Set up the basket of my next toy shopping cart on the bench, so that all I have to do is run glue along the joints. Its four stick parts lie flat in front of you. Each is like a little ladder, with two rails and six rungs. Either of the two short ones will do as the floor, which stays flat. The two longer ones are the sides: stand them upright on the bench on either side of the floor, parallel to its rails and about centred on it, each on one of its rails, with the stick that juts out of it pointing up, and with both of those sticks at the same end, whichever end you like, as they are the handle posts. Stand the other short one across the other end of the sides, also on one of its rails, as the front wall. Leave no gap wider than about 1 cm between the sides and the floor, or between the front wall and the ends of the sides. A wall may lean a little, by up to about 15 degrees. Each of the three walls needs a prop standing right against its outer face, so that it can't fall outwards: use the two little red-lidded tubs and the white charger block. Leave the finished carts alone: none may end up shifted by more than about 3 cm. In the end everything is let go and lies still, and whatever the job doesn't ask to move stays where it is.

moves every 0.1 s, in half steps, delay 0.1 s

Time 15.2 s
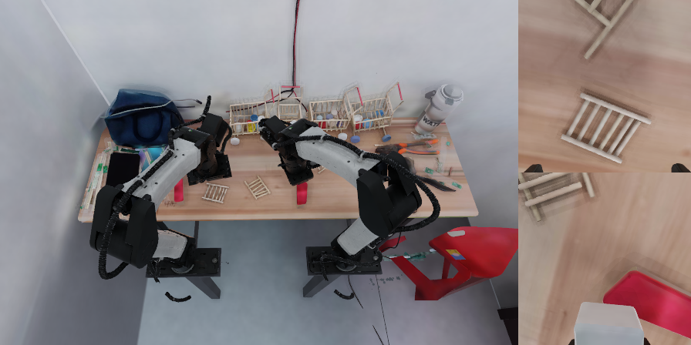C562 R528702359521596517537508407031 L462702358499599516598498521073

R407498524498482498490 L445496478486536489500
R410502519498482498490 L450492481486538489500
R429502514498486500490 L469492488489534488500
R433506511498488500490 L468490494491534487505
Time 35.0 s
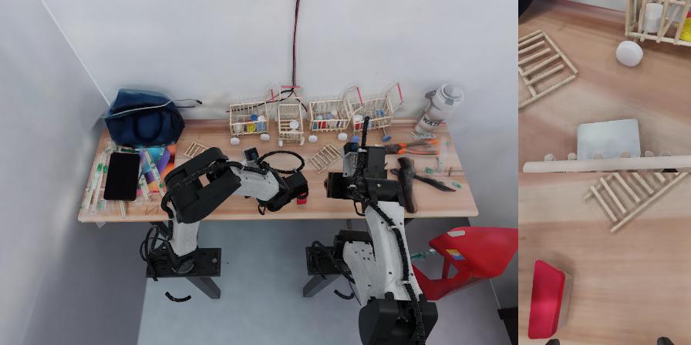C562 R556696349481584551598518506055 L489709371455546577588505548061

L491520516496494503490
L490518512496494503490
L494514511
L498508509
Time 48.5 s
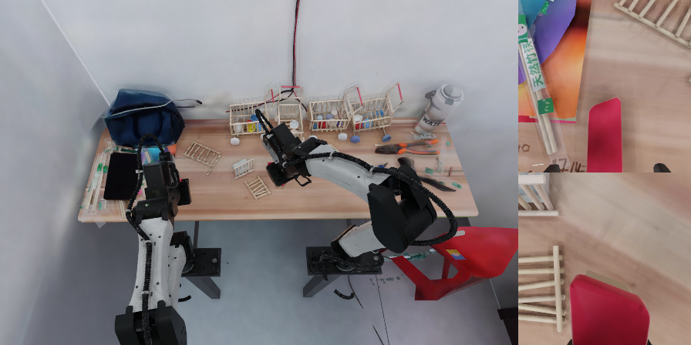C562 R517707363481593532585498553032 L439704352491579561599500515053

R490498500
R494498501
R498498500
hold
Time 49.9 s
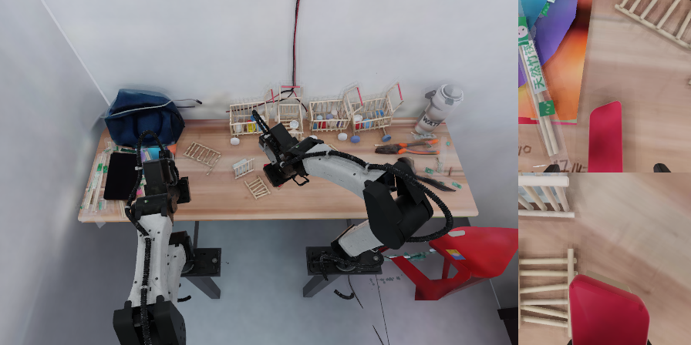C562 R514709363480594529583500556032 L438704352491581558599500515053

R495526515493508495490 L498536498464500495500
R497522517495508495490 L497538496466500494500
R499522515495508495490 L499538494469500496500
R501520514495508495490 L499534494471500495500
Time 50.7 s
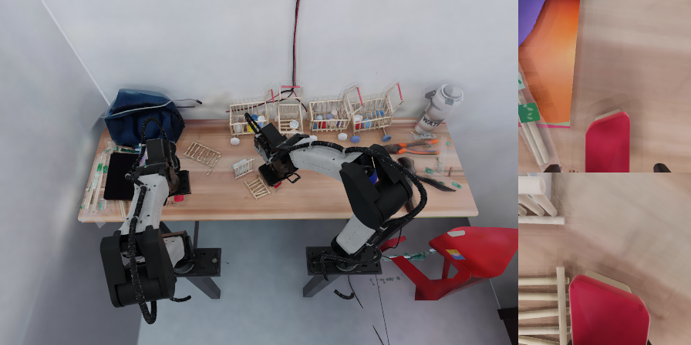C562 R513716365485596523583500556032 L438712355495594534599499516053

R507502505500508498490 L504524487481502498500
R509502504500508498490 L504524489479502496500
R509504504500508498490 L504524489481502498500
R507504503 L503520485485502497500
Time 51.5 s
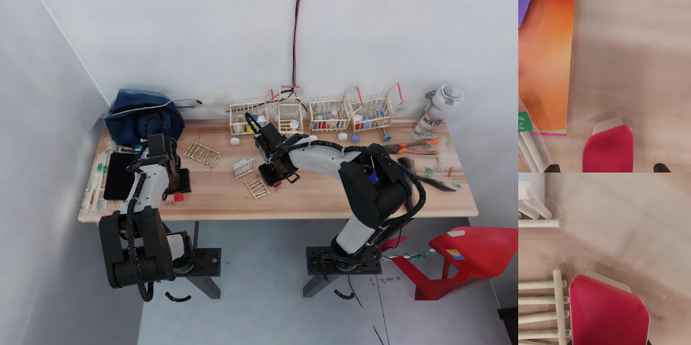C562 R513716365486596523585500553032 L437714356496596528599499516053

L503512483490502500500
L503510483492502500500
L504508487494502499500
L504506489
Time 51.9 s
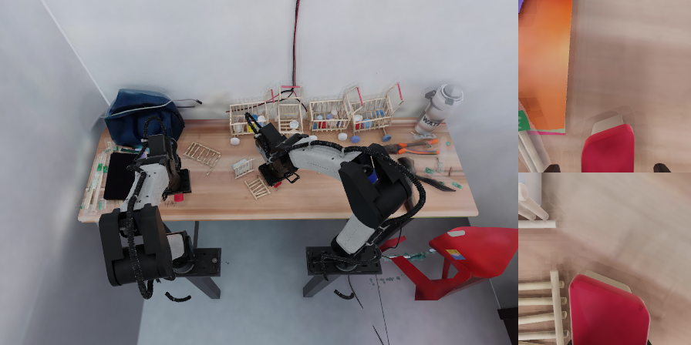C562 R513716365486596523585499553032 L438715355497597526599499516053

L502506491
L501504494
L501504496
L501504496
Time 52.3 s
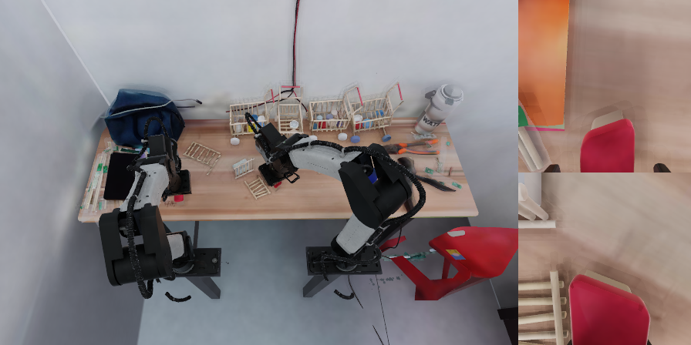C562 R513716365486596523585499553032 L438715355497597525599499515053

L502502498
L500502498
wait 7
R502502500 L500502498500498500462
R503504504498500498490 L500504498500498500462
R502506502498498498523 L500502498500498500480
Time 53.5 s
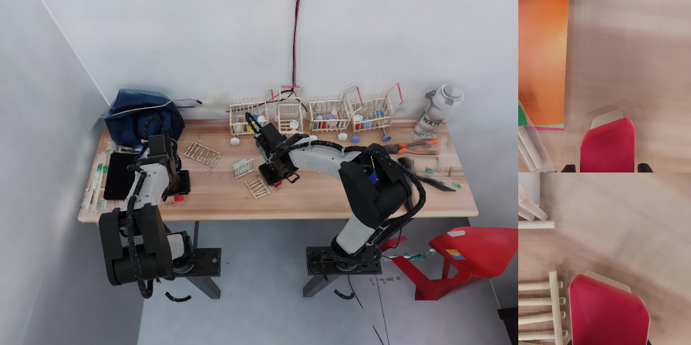C562 R513716366486596523585499552032 L438715354497597524599499515026

R502506502498498498523 L500502498500498500490
R500504500498498498516 L502500498500498500490
L502500498500498500490
R498492498502496502500 L502490500506500501490
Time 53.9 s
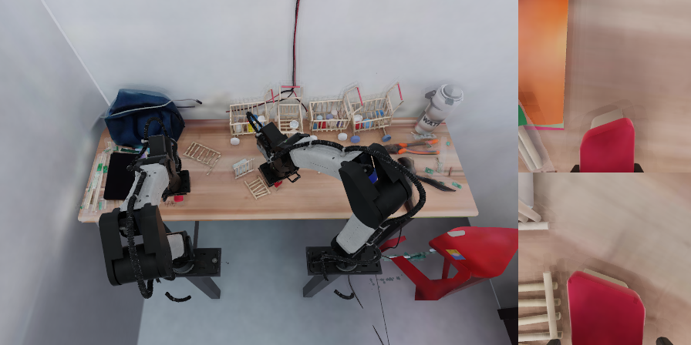C562 R514716366487596523586499552054 L438715354497597524599499515026

R498480498505496505500 L502480500513500502490
R502458502512496510500 L510468500521498504490
R509436502519496515500 L519456502529498505490
R532428508523496516500 L540454505527492501490
R555438510521494514500 L558460503520488498490
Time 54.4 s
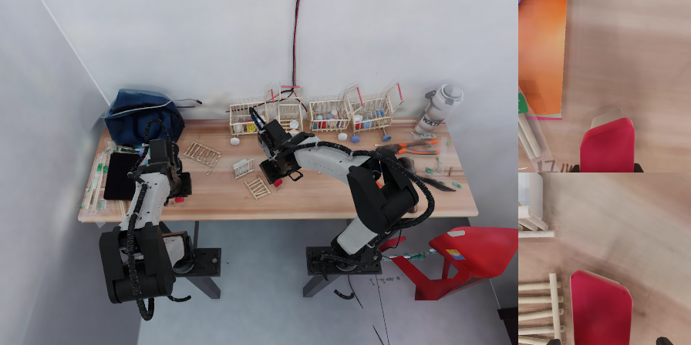C562 R515708368481593531586500551054 L441711353496594534599499514026

R554462506514492508500 L553472500512486498490
R558480505513488506492 L553480498505478495490
R558488503513482506492 L555480498503472493490
R569490507516482507495 L567478501502470491490
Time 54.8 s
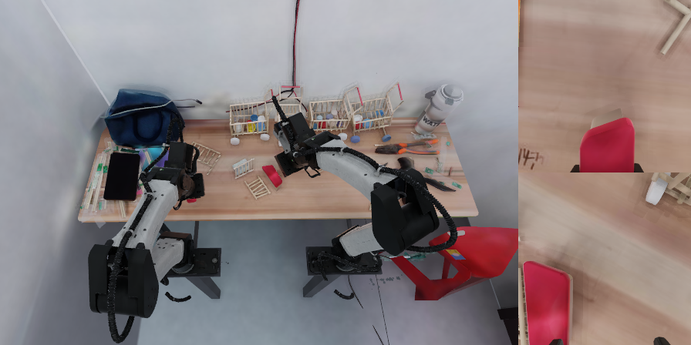C562 R528704371481590538587497550047 L452710351497594534599497515026

R545484510518482509500 L548476507505470493490
R538484515523478512495 L543470514507468493490
R540486519527476513495 L544468516508468490490
R556488524531476514500 L556470516506468491490
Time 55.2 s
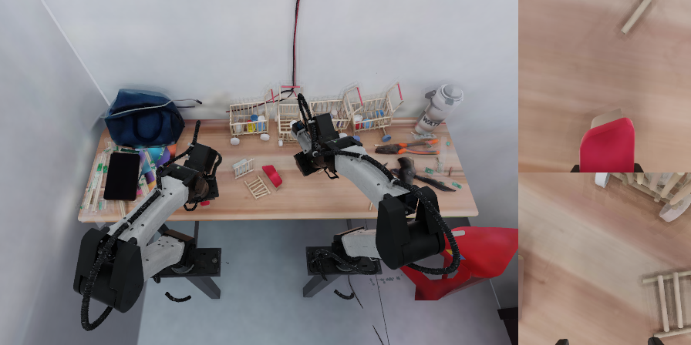C562 R540704373480588544586495551042 L460710350497595531597495524026

R534484520529478513500 L544472516508474490490
R527482523531474514495 L543472514508472490490
R532482526534472516495 L547472513508472490490
R534484526533476514500 L550472515507478493490
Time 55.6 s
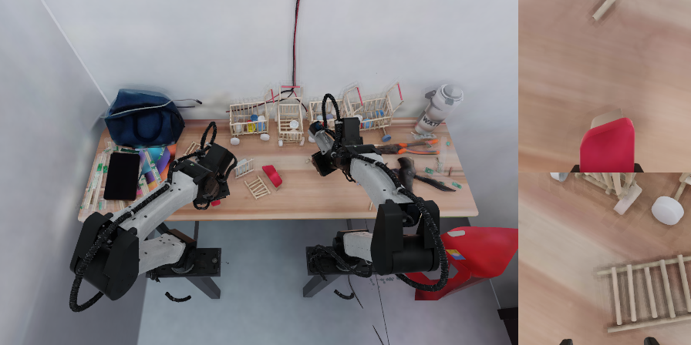C562 R551704376475583551585493552038 L468710349498595530594492532026

R536488526533476514500 L556474516506476491490
R534490528533474514500 L558474513506474491490
R538500529531474514495 L559474511508476490490
R540508527529476513495 L553474512508478490490
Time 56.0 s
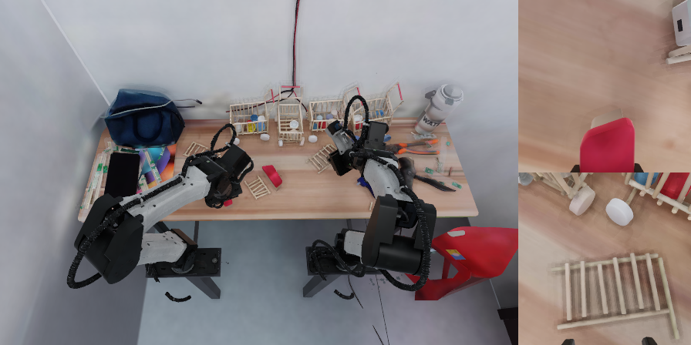C562 R564704380472575559585491552036 L477709348499596529592490539026

R523510522527474511495 L543474514509480492490
R514508520524476510500 L541474514509482494490
R508506519522478510500 L541476514509486494490
R507506517520480508500 L541476512507486495490
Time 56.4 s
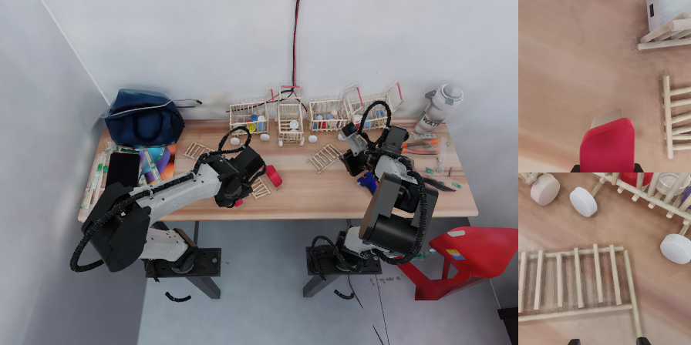C562 R571708382467571562583490555032 L483709348499596529589487544026

R505504515520482508500 L537476513507488495490
R503498516520484506500 L535476514507488495490
R501494516518486507500 L531478512507490497490
R494490513516486507500 L523478512507492497490
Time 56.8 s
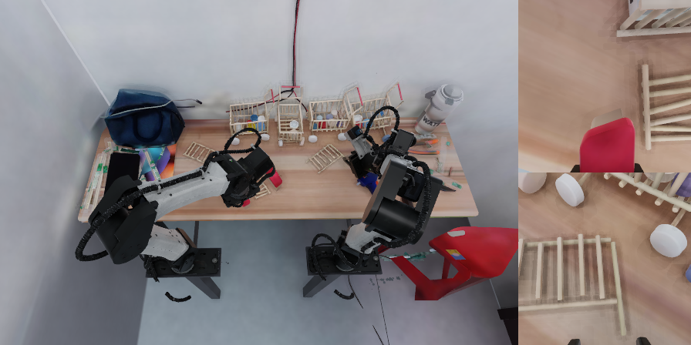C562 R574711383465569563582490557032 L487708348500596528587486547026

R493490516516488507500 L515478513508494498490
R495488517516488507500 L509478515508494498490
R499490518516488507500 L509478515508496498490
R501490518516490507500 L509478513508496498490
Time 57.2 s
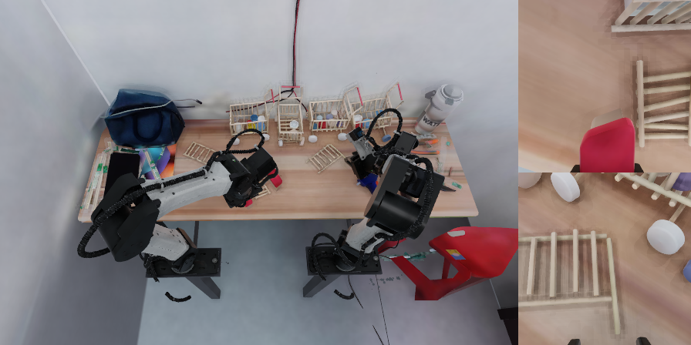C562 R576713383463568563581490557032 L488708347500596528586486548026

R498484519515490505500 L509478513508496498490
R493480518515490505500 L508482511506498501490
R489478516515490505500 L503490506
R489480514513490506500
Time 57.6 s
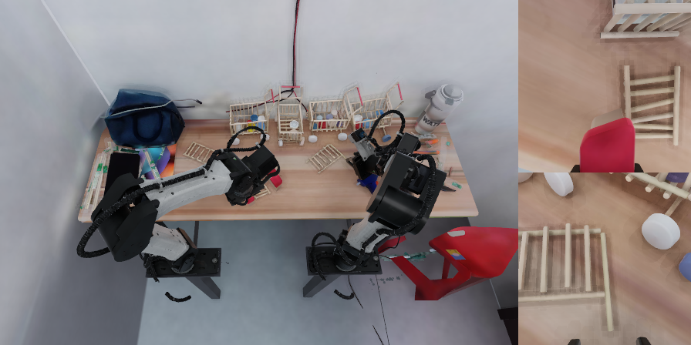C562 R577714384463567564581490558032 L490706349501595531586483549026

R489480514513490506500
R489482514513490506500
R490484512511492506500
R491488508507494505500
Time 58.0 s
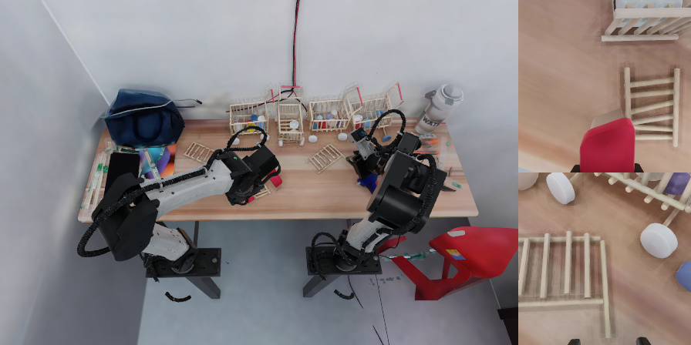C562 R577712385461565565580489559032 L489706349499595531586484549026

R494492503505496503500
R498496502
hold
hold
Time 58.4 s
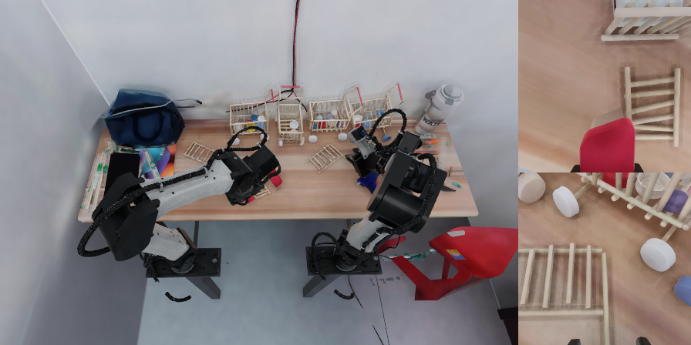C562 R576711386458562566579488561032 L489706349499595531586484549026

hold
hold
R500514502494500501500 L499512506496498503490
R499528504491500504500 L500524512494496509490
R498526502491500504500 L500520512493496507490
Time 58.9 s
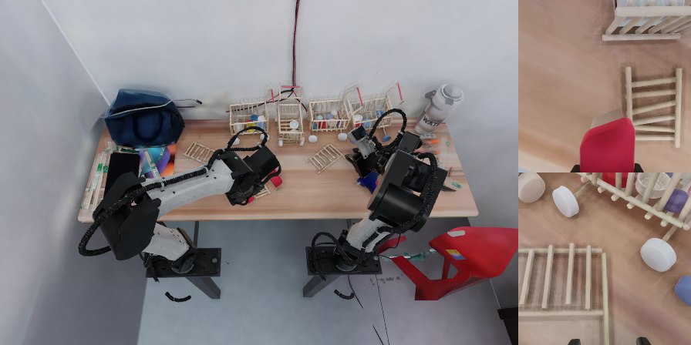C562 R576712386457563565579490561032 L489707349497596530586487549026

R494526503491498504500 L498518513495496507490
R495522505492498502500 L494514513497494505490
R495520507494498501500 L494514513497494505490
R494520503492498502500 L490514514497494505490
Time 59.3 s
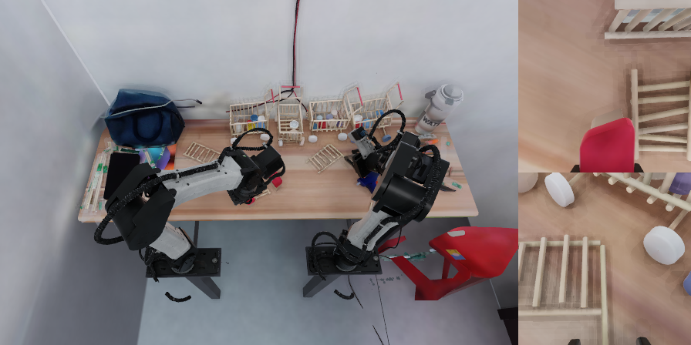C562 R576716387456564563579494561032 L490711350492596526586493550026

R493518503494498501500 L490512514497494505490
R493518505494498501500 L490512514497492505490
R491520504492496502500 L490514514497494505490
R489522504492496502500 L490516512497494505490
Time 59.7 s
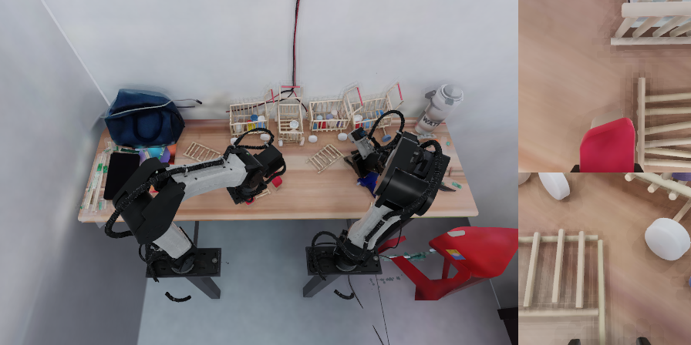C562 R576719388455565561579497562032 L489713351489597523585497552026

R491516504494496501500 L490512512496494503490
R489512498494498501500 L494506511
R491508498 L496500509
R491504498 L497500507
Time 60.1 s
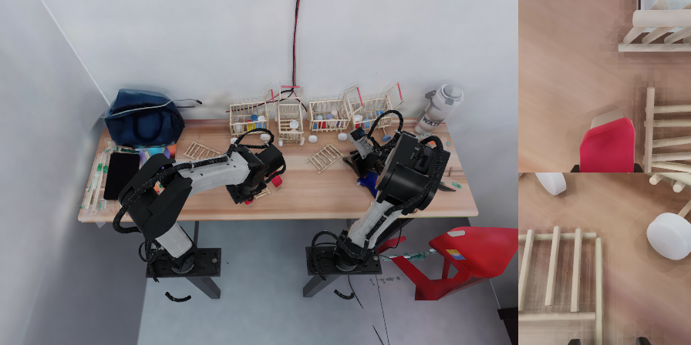C562 R576720389454566560578498562032 L488714351487597522585499553026

R491504498 L495500505
R489504498 L495500505
R491506498 L497500505
R495506497
R499506496
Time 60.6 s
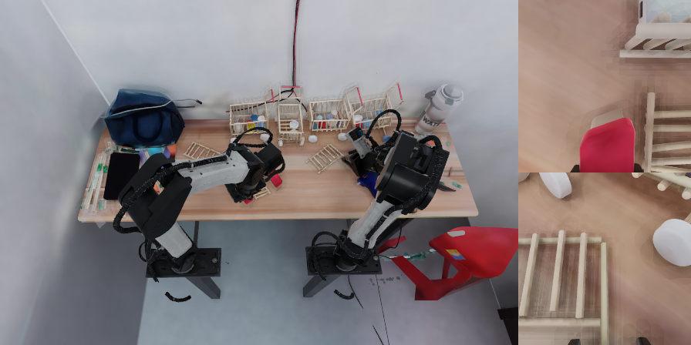C562 R575720389453566559577498563032 L487714352487597522584499554026

R501506496
R501506496
R501504496
R501504496
R501504496
R499504496
R499502496
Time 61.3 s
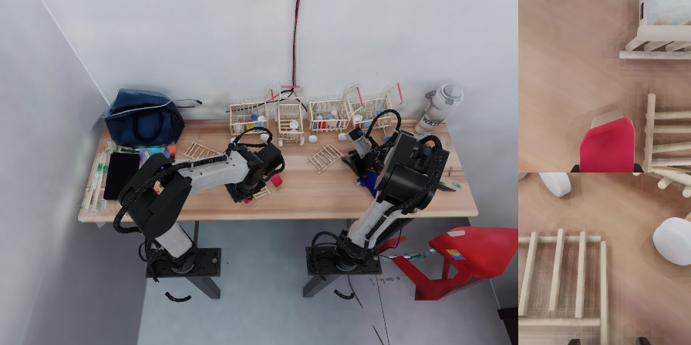C562 R575720389454566559578498563032 L487714352487597521584499555026

R499502496
R497502496
R497502496
R497502496
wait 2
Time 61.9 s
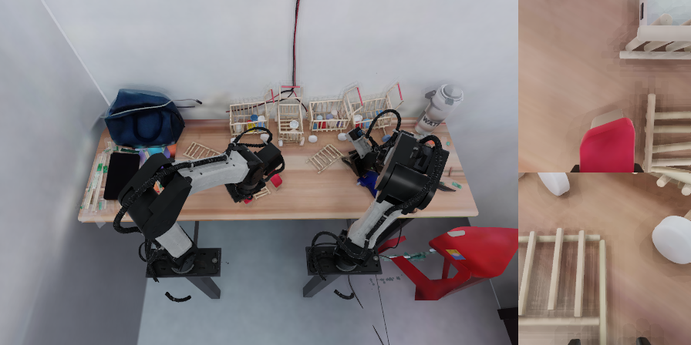C562 R575720389454566559578498563032 L487714352487597521584499555026

hold
R496508499498498502500 L500502502
R492516500496498503500 L500506502500500502490
R492516502496498503492 L500506502500500502522
R494510501498498502492 L500506500500500502522
R496510501496498501472 L500502500500500502515
R498510498496500501475
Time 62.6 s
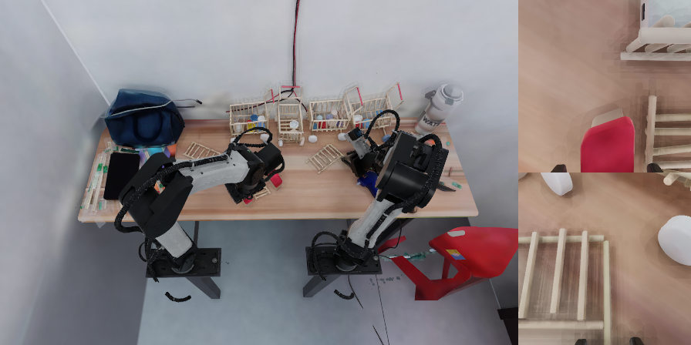C562 R574721389452566558577500563009 L487715352487597521584500555046

R500510500498500498492 L500490500504500497500
R502508500 L502480502507500493500
R500506500 L498460502514500487500
R500506498 L496442501519500480500
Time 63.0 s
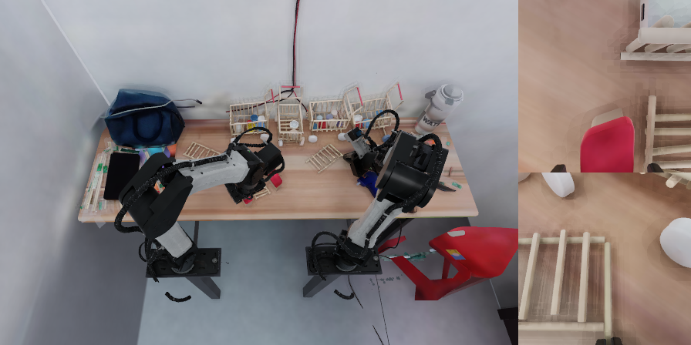C562 R574721389452566558577500564004 L487714352487597522584499555046

R500496498502500498497 L471434497521502480500
R502486498503500495497 L443442491515502483500
R499474494507502493497 L418464485507504493500
R497460493508502490497 L410478479498508498500
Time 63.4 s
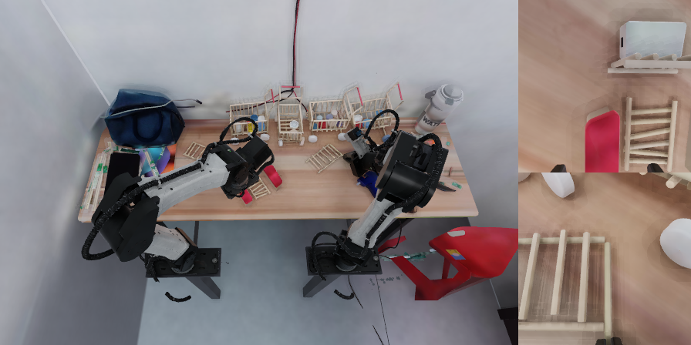C562 R574721389452566558577500564004 L482702355499594535581480555046

R494450489510504490497 L408492469491512504500
R488434482510506488497 L407498463487516507500
R481428473506508491497 L409500461485520507500
R475426464502510491497 L411500460485522507500
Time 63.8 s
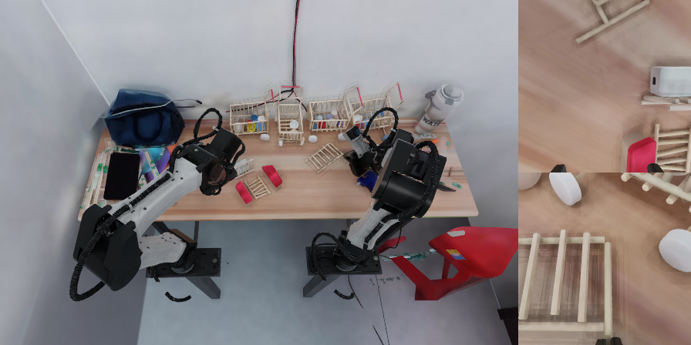C562 R573715387457567560578494562004 L467698355499593536580480556046

R480446471501508494497 L441506460485522505500
R476450462495512495497 L443508460485524505500
R470450451489514496497 L439506461485526505500
R462436440489518494497 L422502464484522503500
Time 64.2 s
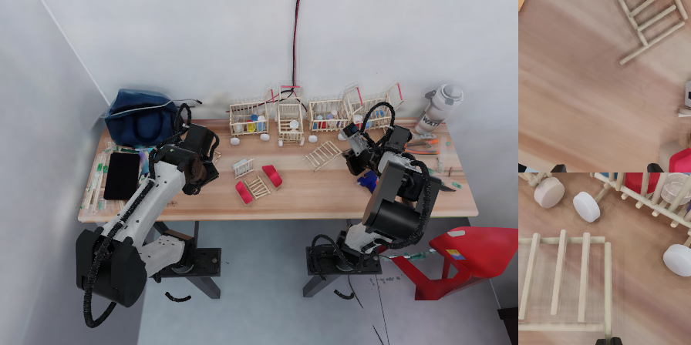C562 R568707382462570560580492559004 L455697354496595532583485553046

R475448454493514495497 L450502465488522502500
R476454452489516496497 L457500468488528500500
R476460448483520495497 L454492472490530500500
R467442443484520493497 L432486476492526500500
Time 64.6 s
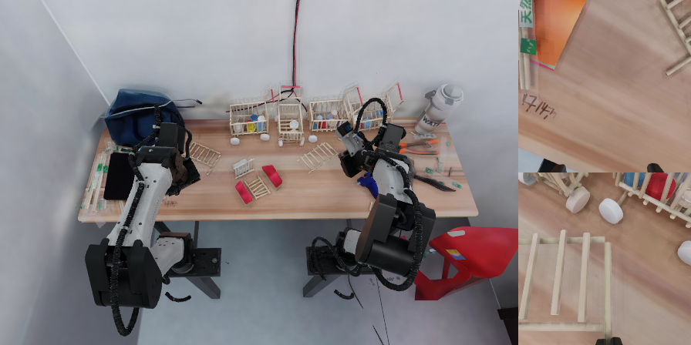C562 R564701376467574558583493556004 L444697351495596527586490551046

R480440461495518493497 L458484484494524499500
R490442469495522493497 L463486487494528499500
R490454467491524494497 L457490486491528498500
R481450465490524492497 L436486484491526498500
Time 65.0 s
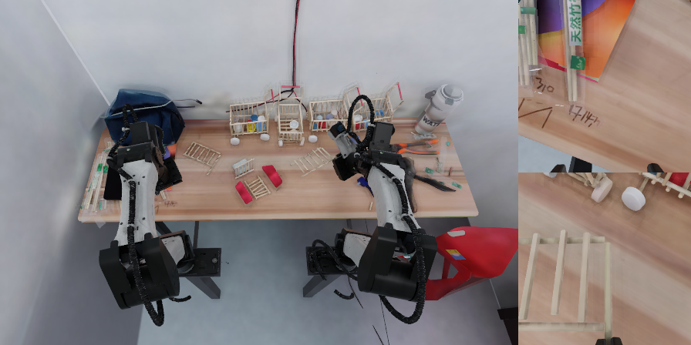C562 R558696368474581552586495551004 L431695349494597524588494547046

R491452475497522494497 L461488489495524497500
R494458479495528493497 L466488490495526497500
R494468479488532492497 L459488490495526497500
R489468484491528494497 L458488492497520496500
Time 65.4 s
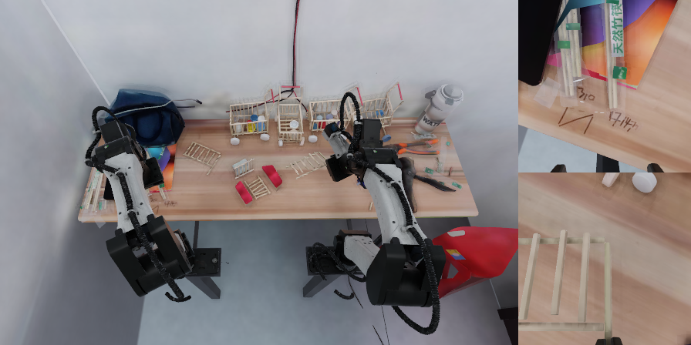C562 R553693364481587546589496545004 L420693348493598521591498542046

R491472483489534494497 L454488493497520496500
R490480480482540493497 L456486494499522496500
R483482477476544492497 L448486496499518496500
R483480477477548494497 L450486495499518496500
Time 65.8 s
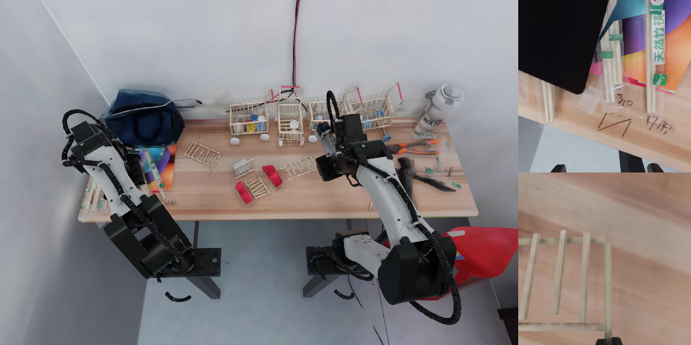C562 R548692360489592537594497535004 L408691346491598519592501539046

R487482474475550497497 L463488497501518494500
R486482470475550497497 L471490497501516494500
R484482469473550499497 L479492498500514492500
R482482469474550501497 L484492499500512492500
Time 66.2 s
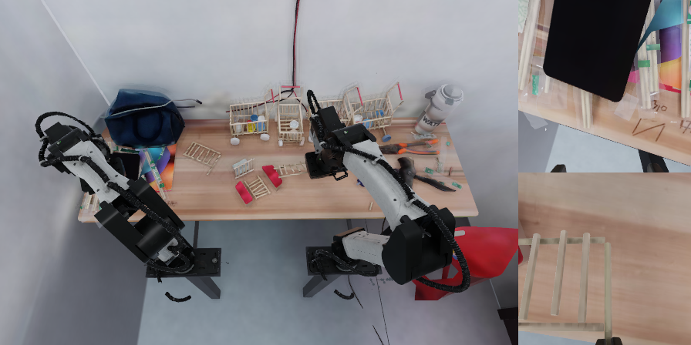C562 R543691356497597523599500517004 L399689346491598518594503535046

R481484467472550503497 L486492501502512491500
R479484463473548505497 L486494501502510491500
R472484461471548510497 L486494501502510491500
R468484459470546514497 L486494501502508491500
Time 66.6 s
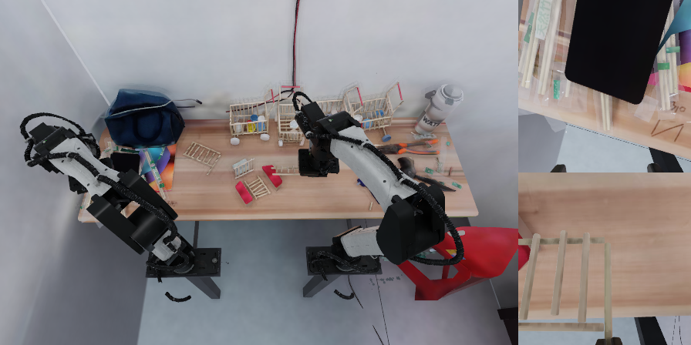C562 R539691352501600508600500495004 L392688345491598517595503532046

R463484458469546516497 L498496500502508491500
R461484457467546519497 L509498502504506491500
R459484455467546521497 L519498504504506489500
R456482453468546523497 L519498504504504489500
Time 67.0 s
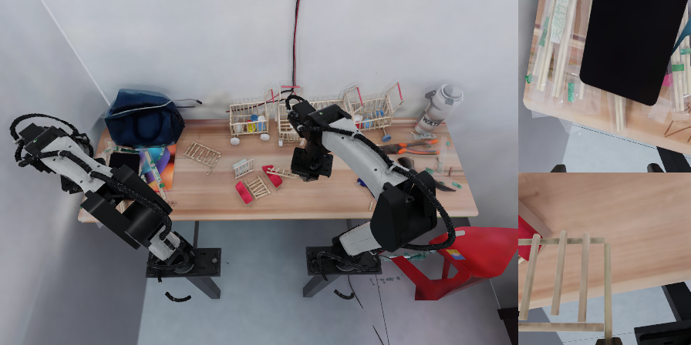C562 R534691348495600494596503473004 L390688345490598517595504531046

R454482454468546526497 L519498504504504489500
R453480456468546526497 L519500504504504489500
R451480457469546528497 L517500503502502491500
R450484455469546528497 L513500502501502494500
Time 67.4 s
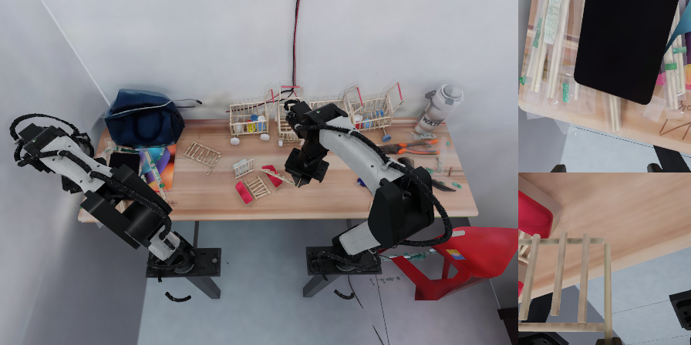C562 R528691344484598485589507455004 L391688345493598518595501530046

R443490456469546530497 L506500501
R435496458470546532497
R429496471478542533497
R430494483486536533497
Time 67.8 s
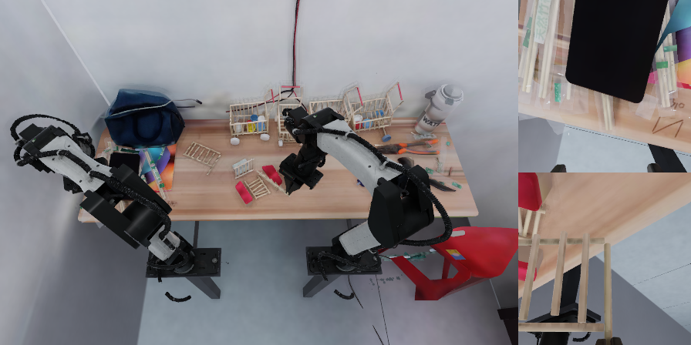C562 R521692338472592474577506436004 L392688345496598518596499529046

R433490491492532532497
R438488494494530530497
R453482497497522525497
R457480498499518525497
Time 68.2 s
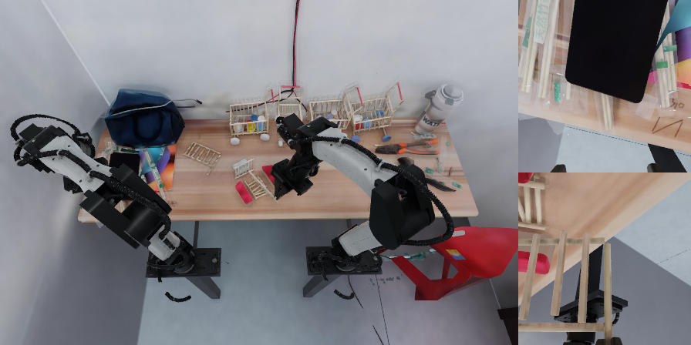C562 R512694336460587473565507424004 L392688345496598518596499529046

R461480497501516524497
R462482495500516522497
R464482495500514522497
R467480498502512522497
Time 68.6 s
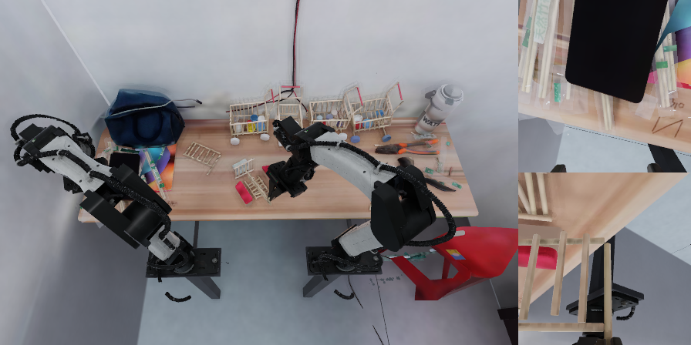C562 R508695335455585474560507420004 L392688345496598518596499529046

R469480498502512522497
R469478496502510522497
R469478496502510522497
R475476497504508520497
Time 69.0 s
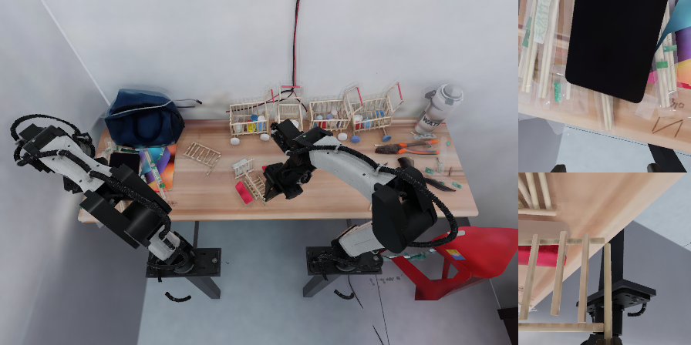C562 R504696335450583475555508417004 L392688345496598518596499529046

R481476498503506518497
R485474499505502515497
R487474498505500515497
R489476496505500515497
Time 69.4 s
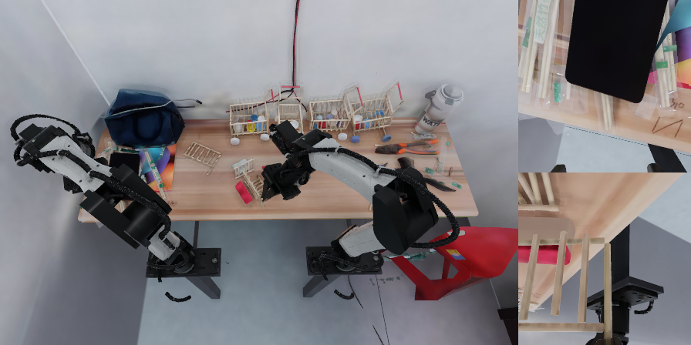C562 R503696335449583477553508415004 L392688345496598518596499529046

R489476496505500515497
R491480496503500514497
R493486497502500508497
R498494498
